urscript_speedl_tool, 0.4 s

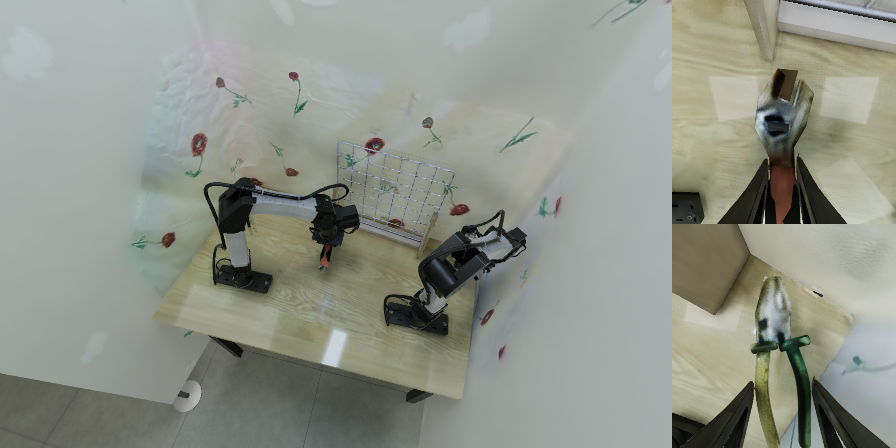R 447 907 482, -6 94 33, 99 0 17, 56. L -23 900 567, 3 97 23, 98 2 -22, 26. Camera 989, 0 81 58, 100 0 0

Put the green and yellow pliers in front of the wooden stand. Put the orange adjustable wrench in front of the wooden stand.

speedl(in_tool([-0.018, -0.040, -0.034, -0.07, -0.11, 0.03]), a=5) # right
rq_move(212) # right
speedl(in_tool([-0.038, 0.109, 0.018, -0.05, 0.07, 0.05]), a=5) # left
rq_move(255) # left
